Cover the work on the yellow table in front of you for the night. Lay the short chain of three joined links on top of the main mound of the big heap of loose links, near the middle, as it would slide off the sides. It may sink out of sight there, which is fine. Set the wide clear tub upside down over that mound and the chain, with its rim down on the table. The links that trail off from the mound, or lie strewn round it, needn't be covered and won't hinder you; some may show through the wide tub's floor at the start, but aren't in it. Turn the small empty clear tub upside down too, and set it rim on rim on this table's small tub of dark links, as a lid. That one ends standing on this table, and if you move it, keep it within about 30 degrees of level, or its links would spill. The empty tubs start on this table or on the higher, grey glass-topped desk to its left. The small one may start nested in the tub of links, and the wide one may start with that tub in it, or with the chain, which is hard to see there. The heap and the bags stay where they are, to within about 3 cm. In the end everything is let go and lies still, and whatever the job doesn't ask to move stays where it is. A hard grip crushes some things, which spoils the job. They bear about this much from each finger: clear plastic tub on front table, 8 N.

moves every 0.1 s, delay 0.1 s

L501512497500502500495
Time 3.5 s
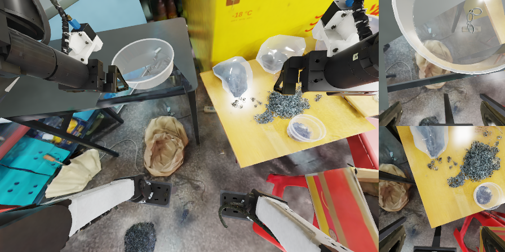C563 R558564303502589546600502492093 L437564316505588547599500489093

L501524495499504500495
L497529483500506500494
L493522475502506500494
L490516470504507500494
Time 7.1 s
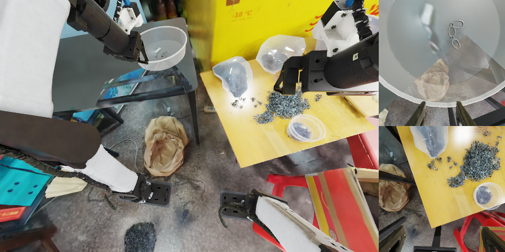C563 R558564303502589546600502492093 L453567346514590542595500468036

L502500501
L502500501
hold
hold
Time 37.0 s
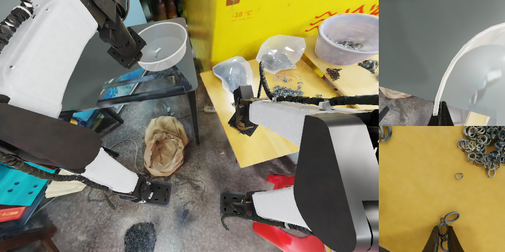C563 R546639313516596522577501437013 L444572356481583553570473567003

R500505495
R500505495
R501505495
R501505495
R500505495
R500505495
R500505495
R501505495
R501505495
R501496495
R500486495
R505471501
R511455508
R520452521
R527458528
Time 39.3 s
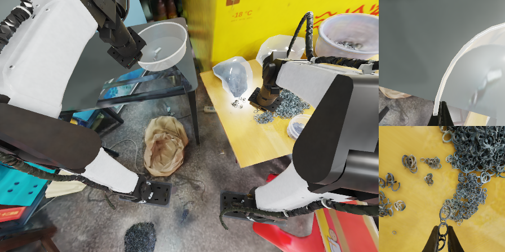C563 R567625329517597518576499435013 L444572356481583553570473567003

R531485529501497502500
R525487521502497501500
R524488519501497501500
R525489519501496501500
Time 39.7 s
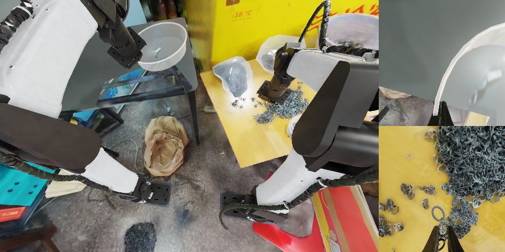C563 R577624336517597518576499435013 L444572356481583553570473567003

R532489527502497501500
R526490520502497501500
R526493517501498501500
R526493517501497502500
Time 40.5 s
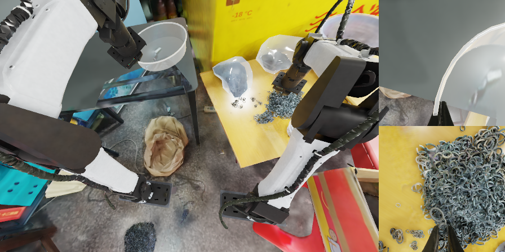C563 R595627349516597518577499436013 L444572356481583553570473567003

R513492511502497501500
R512492510502498501500
R511492508
R508492506
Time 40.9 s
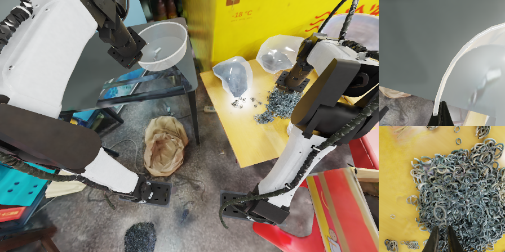C563 R600628352516597519578499437013 L444572356482583553570473567003

R507491506
R507491506502498501500
R508491506503498501500
R507492505503499501500
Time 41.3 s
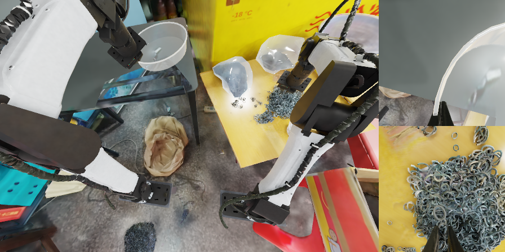C563 R602629353516597519578499437013 L444572356482583553570473567003

R505491504
R503489505503499501500
R501488505503499501500
R501488505503499501500
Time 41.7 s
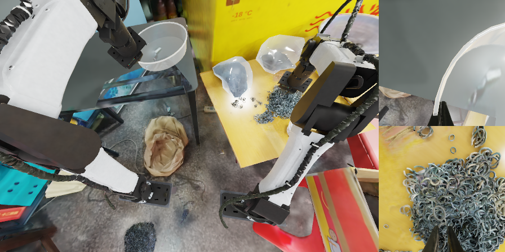C563 R603630353516597519578499437013 L444572356482583553570473567003

R501489504
R501489504
R501490503
R500494501
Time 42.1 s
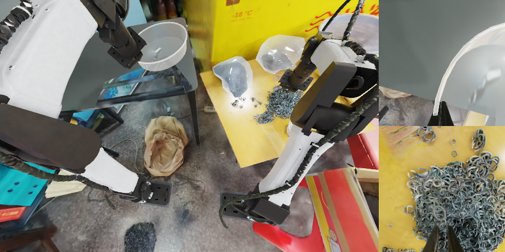C563 R603628354515597520578501437013 L444572356482583553570473567003

R500497500
R500498500
R500497500
R500497501
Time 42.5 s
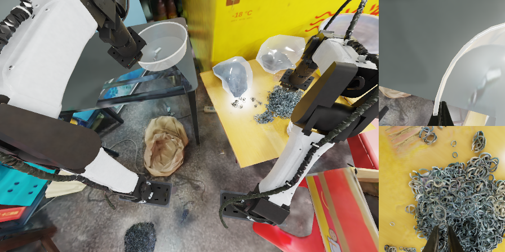C563 R603628353514597520578502438013 L444572356482583553570473567003

R501497501
R501497501
R501498501
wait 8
R501504499
R501508497
R501508497
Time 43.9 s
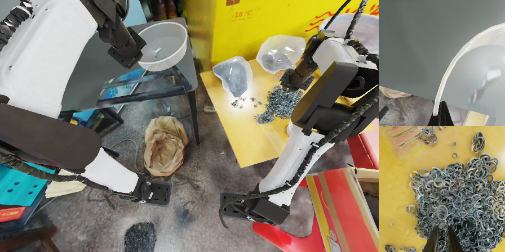C563 R603629353514597521578502438013 L444572356482583553570473567003

R500510496
R500506499
R500507499
R500505499
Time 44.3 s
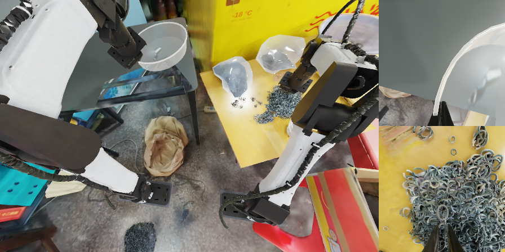C563 R603632353514597520578502437013 L444572356482583553570473567003

R500505499
R500505499
R499505498
R499504498
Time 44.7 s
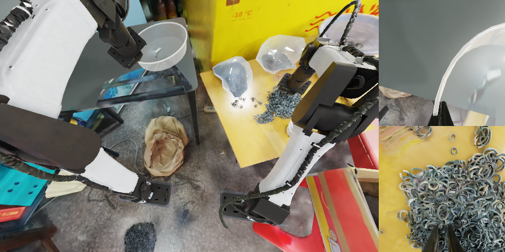C563 R604633353514597521578502437013 L444572356482583553570473567003

R499502499
hold
hold
R499500498
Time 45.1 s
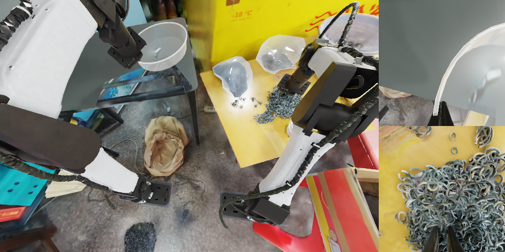C563 R604634353515597521578502437013 L444572356482583553570473567003

R498500498
R499499498
R499497499
R500495501
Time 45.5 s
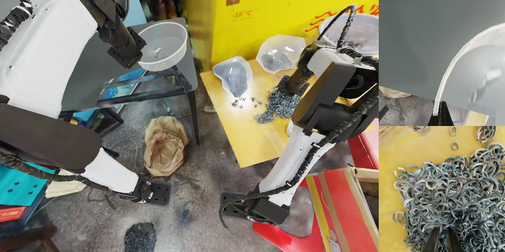C563 R603635352514597520578501438013 L444572356482583553570473567003

R500495501
R500495501
R500496501
hold
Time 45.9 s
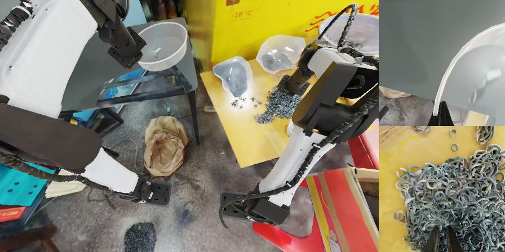C563 R603634352515597521578502438013 L444572356482583553570473567003

hold
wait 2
R500501497 L500490500
R500501495 L500481500
R500501495 L508469501501501497500
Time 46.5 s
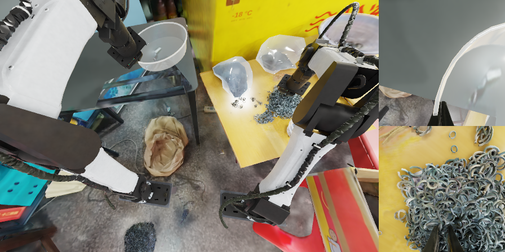C563 R603634352514597521578502438013 L444570355482582554570472566003

R501499497 L517466503501501494500
R502498500 L516485501497501495500
R501499500500500499516 L528507498495503490500
R501499499500500499516 L540521496493505486500
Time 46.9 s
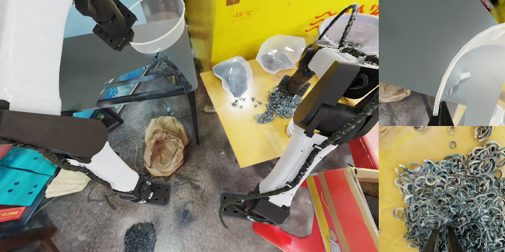C563 R603634351514597521578502438018 L446557357484578560568465564003

R501499499500500499510 L548522498495506483500
R501493500 L553513499499506481500
R501487501 L555506500501505480500
R500482502 L556499500503504479500
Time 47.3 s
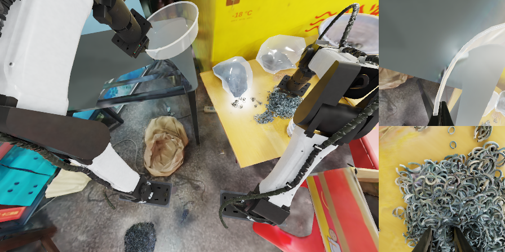C563 R603633351515597521578501438028 L459564355498584555567460563003

R500483502 L543494501504503483500
R499478500 L542495500503503483500
R497474496 L544496501502503482500
R497467495499500500500 L551498500502504481500
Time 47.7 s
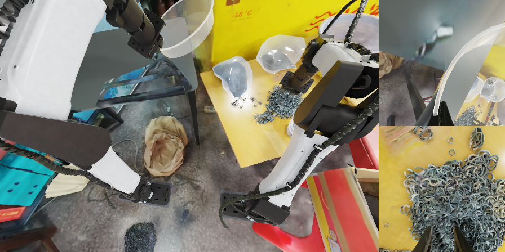C563 R603628352515596522578502438028 L471564355510581557562450561003

R497472495 L545498500501504484500
R491470492503498502540 L545498499501505484500
R486469489506496503540 L546496500501504483500
R481466487508494505529 L552498500500505482500
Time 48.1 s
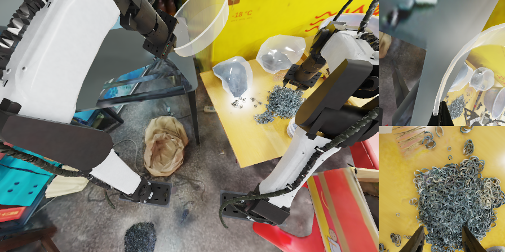C563 R602618350515596524579503439067 L483565354522579557557442559003

R486472493508495504509 L544497500500505485500
R486473496510494504505 L546498501500505485500
R482477495511493506500 L547503502499505484500
R477476492512491507500 L554507502498505483500
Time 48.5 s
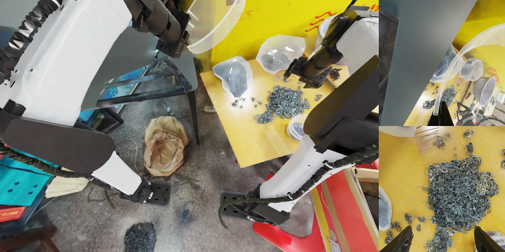C563 R597608346511594533582511443076 L495564353534575557551435556003

R483478497511493506500 L546507501497505486500
R483474500513492505500 L547507503497505486500
R482474499514492506500 L549510505497505486500
R477473495514491507500 L555514506496506485500
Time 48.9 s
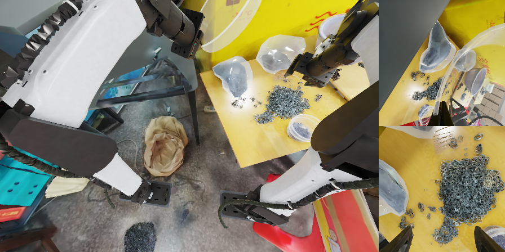C563 R591598342503589546585522452076 L508564352546570554544429555003

R482477498512492506500 L547515504496506487500
R482473500513492505500 L547515504496507487500
R480474499514491506500 L548515505496506486500
R477473495514490507500 L555515505496507485500
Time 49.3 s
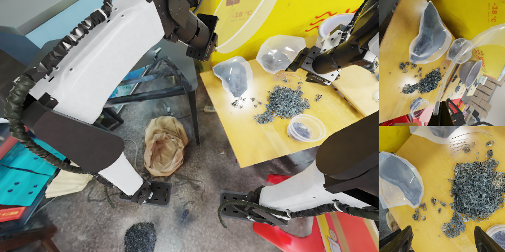C563 R587590340497583555586530459076 L517567353554567551539426555003

R482477498512492506500 L548515504496507488500
R480472498513491506500 L543516503496507489500
R478471497514491507500 L538514504496506489500
R475470494515490508500 L538513504497506489500
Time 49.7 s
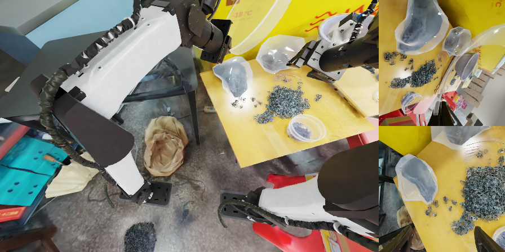C563 R581581337490575565587538469076 L528570353562563547534425556003

R474464493516489508500 L536513503497506491500
R473461494518488508500 L532514501497506493500
R473462495517488508500 L526512501497505494500
R472464494517488508500 L520508501498504494500
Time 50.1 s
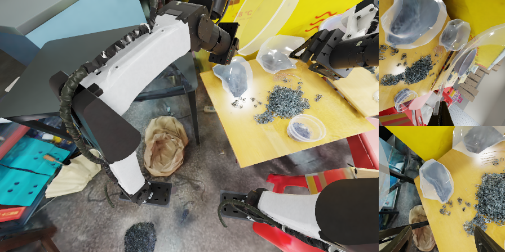C563 R574569333481563575587547483076 L535573354566561545532424556003

R472463494517488508500 L516506501498504495500
R473464494516488508500 L514506501498504496500
R475461500514489508500 L513508500498504497500
R477460506512491508500 L513508500498504498500
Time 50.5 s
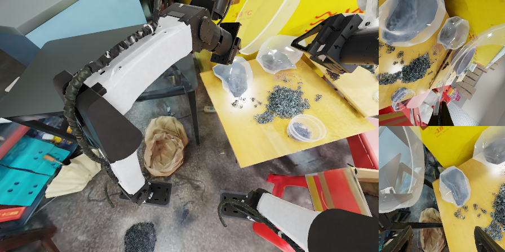C563 R567557330471550582586552499076 L536572354567559545530423556003

R480461510510492507500 L513508500498504498500
R485465510509494506500 L511507500499503498500
R486470513506495505500 L508501500500502498500
R489478516503496504500 L504494500
